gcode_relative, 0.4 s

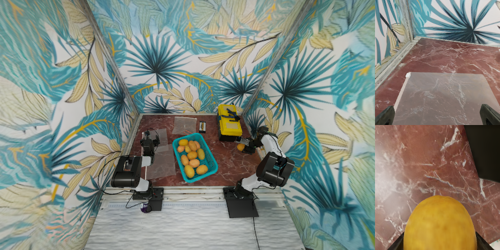R 286 -398 121, 21 19 -96, 89 -44 11, 65. L 385 347 119, 92 25 -30, 26 -96 -1, 93. Camera -107 58 905, 62 -2 -78, -1 -100 2

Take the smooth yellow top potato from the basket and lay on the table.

T1 G91 G1 X4.6 Y-42.8 Z-13.9 A-0.2 B-0.2 C3.0 S24.4
